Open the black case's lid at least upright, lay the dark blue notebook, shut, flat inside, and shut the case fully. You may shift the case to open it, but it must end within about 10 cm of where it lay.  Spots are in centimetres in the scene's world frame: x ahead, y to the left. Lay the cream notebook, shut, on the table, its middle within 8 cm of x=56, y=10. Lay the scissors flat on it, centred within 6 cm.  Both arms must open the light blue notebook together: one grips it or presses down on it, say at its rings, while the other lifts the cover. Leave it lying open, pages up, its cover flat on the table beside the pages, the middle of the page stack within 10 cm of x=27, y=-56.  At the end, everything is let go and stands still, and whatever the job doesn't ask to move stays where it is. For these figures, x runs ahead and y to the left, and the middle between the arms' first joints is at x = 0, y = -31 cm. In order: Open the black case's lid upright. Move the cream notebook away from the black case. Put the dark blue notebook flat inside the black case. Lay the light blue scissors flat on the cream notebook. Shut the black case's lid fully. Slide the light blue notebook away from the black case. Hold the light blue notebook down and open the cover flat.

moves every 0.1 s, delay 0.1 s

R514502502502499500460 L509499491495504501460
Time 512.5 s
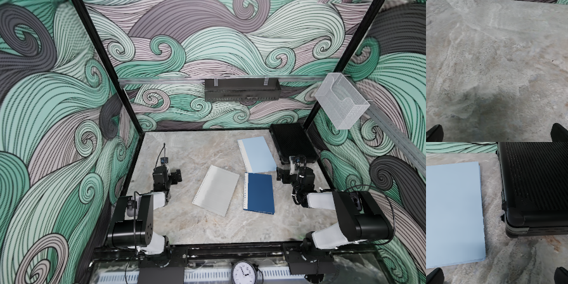C550 R598707374499548587600499501094 L437710372491553584599495513093

R529505503504498500460 L519499481490509502460
R540506505506497500460 L527495472486513504460
R539504507508494499460 L533492469485516505474
R519496508509492499460 L524496477487513504484
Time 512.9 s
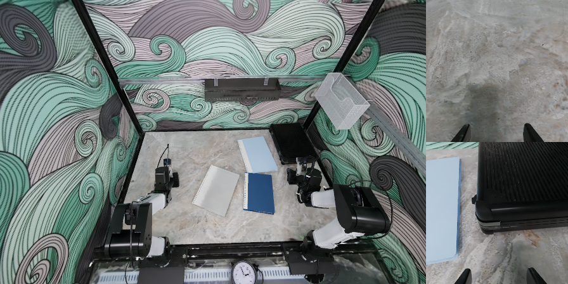C550 R613713374502549587600501497018 L445709364499563578600499503031

R518492511510490498474 L524498475485513504500
R522489513512490497491 L526499471483514505500
R520490513511492497500 L522496476487512504500
R525491512511492497500 L523493475487513504500
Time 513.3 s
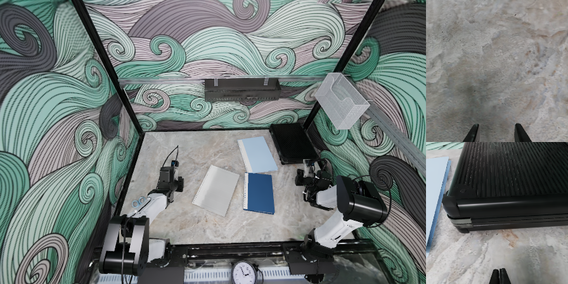C550 R622715375498545589600503500000 L452709358506574567599501490029

R526490514512491497500 L524495472485513504500
R531492514512491497500 L527493471485514504500
R534493512511492497500 L527491471486515504500
R525493511510491497500 L521493473487512504500
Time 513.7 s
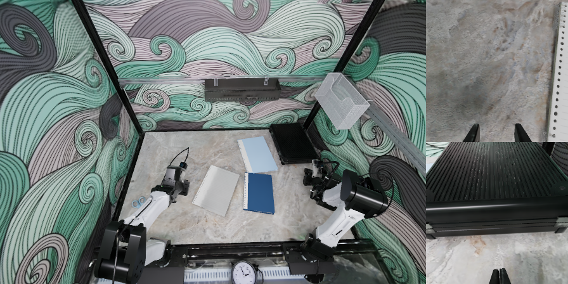C550 R634716378496538592600503503000 L461709350512583554597502476029

R521493510509491497500 L518494475488511504500
R517495509508492497500 L515497479490509503500
R515497508507493497500 L513499482492507502500
R513499509506494497500 L510502486494505501500
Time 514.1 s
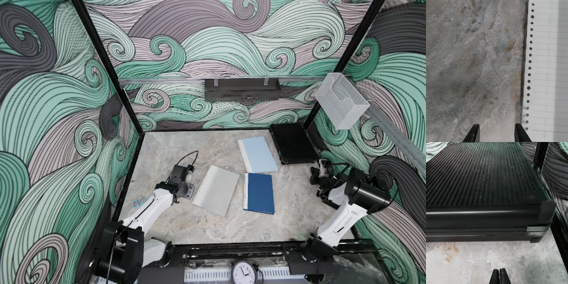C550 R641716380492533594600502507000 L466709344514588545594502467029

R511499510505494497500 L509503489496504501500
R509499510505495498500 L507504493498502500500
R508500510504496498500 L506506494498502500500
R506502509503496498500 L504509494
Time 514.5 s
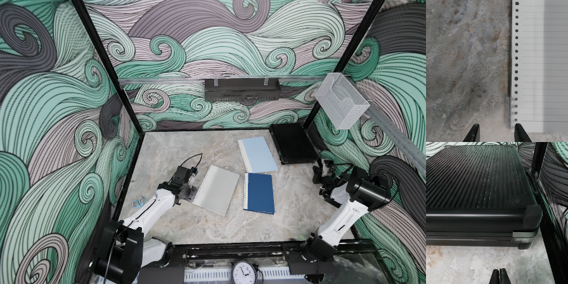C550 R644717382490531595600502510000 L468710342515589542593502464029

R505502509503497498500 L504510495
R505502509503497498500 L504509496
R504502509503498498500 L505508498
R503500507503498498500 L504505500
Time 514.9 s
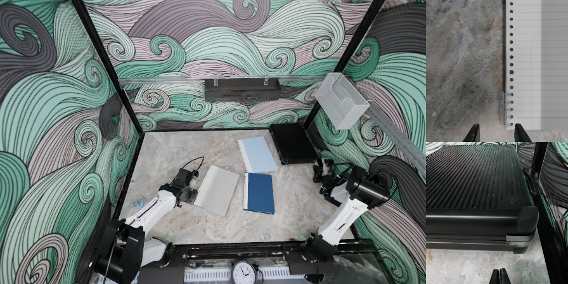C550 R645719384489530595599502511000 L469713340515590540593501463029

R503500507503498498500 L504505500
R503500508502498498500 L503506501
R502500508502498499500 L502505500
R502501508 L502503501
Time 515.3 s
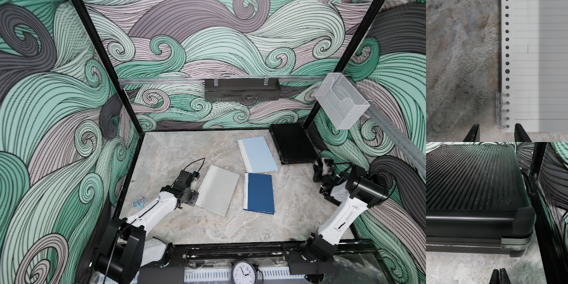C550 R646719386489529595599501511000 L470715339516590540593500463029

R502504508 L501500502
R502504507 L501500503
R500502505
R499501504
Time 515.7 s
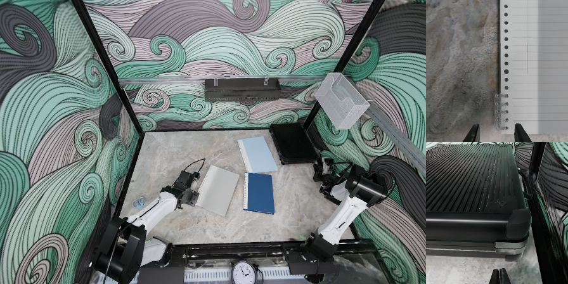C550 R647720387489529595599501511000 L470715340516590541593500463029

R499500504
R499500503
R499500504
R499500503
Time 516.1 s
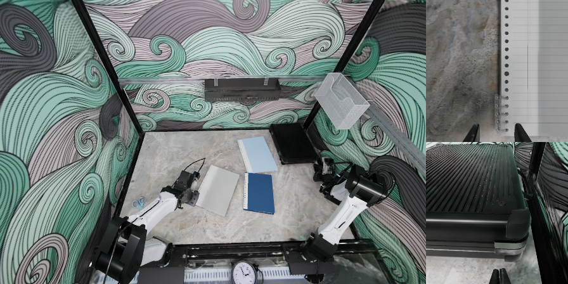C550 R647720387489529595599501511000 L470715340516590541593500464029

R498499502
R498499501
R498499501
hold
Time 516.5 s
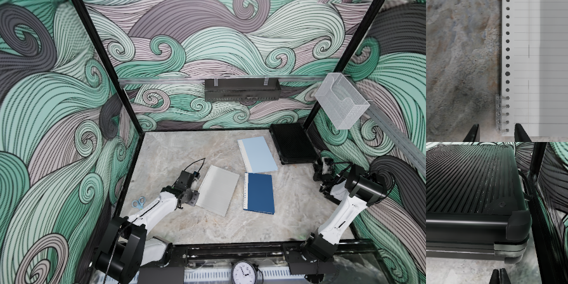C550 R647720388488528595599500512000 L470715340516590541593501464029

hold
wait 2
R499500505 L500504500
R498501509 L500508501500501500500
R498500513 L501510501
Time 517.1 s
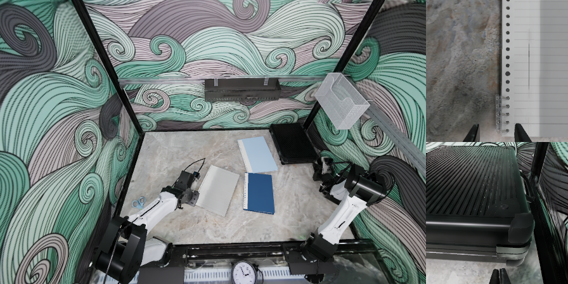C550 R646719390487527595599499514000 L470717340515590540593500464029

R499501513499502500500 L501509503500502500500
R502499510499504501500 L502507504
R502497507498504501500 L502506504
R502493507499503501500 L502507503
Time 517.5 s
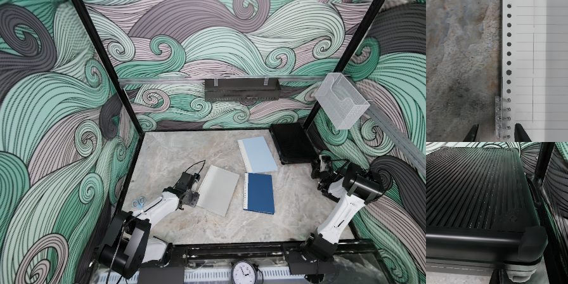C550 R645720392487528595599500513000 L470720340515591540593500464029

R502490507 L501507503
R502486509 L501507503
R502482510 L502507503
R502478510 L502504503
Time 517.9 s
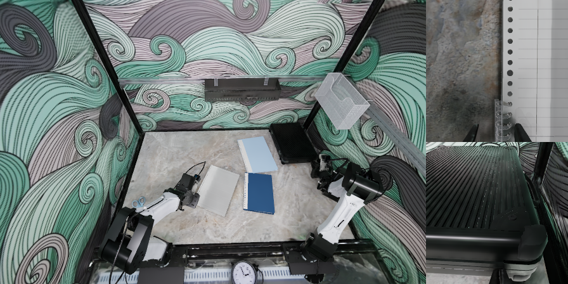C550 R645720393488529595599501512000 L470723340515591540593501464029

R501476510 L502502502
R501474510
R501471511503501498500
R501469512504501497500
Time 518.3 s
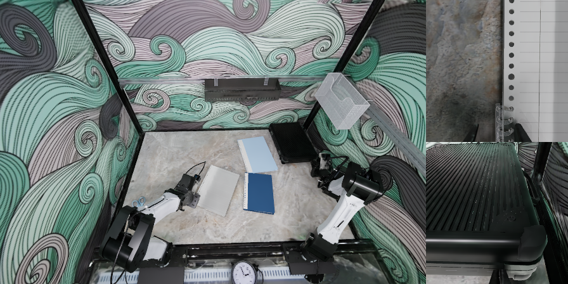C550 R645719394488533594599503511000 L470723341515590541593501464029

R501467513505500497500
R501467512505500496500
R501467511506500496500
R501468510507500496500
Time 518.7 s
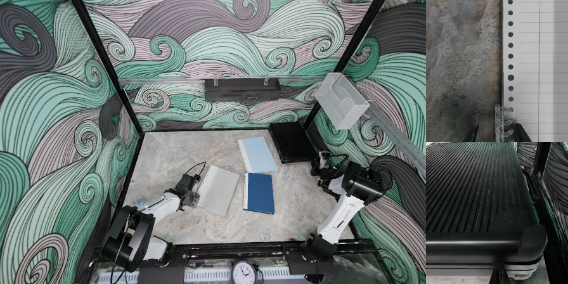C550 R645719394489534593599504511000 L470723341515590541593501462029

R501468510507500495500
R501468510507499495500
R501468510507499495500
R502469509507499495500
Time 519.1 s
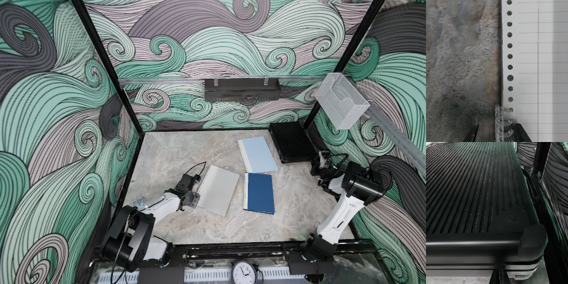C550 R645717395489533594599503511000 L470723341515590541593502462029

R502478507506500497500
R502490503503500498500
R502500499
R501504498
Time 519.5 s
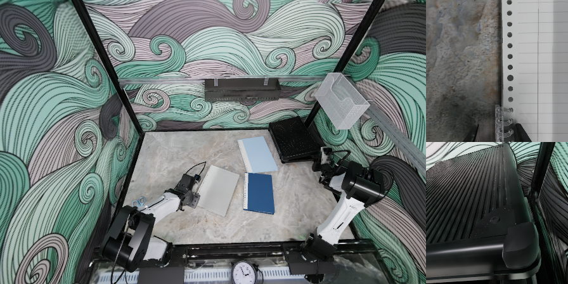C550 R645710397489528595599499512000 L470723341516590541593501462029

R501504498
R501504498
R501504498
R501504498
R501504498
R501504498
R501504498
R501503498
R498493503 L500501499500500500471
R495483508500500501500 L500501499500500500471
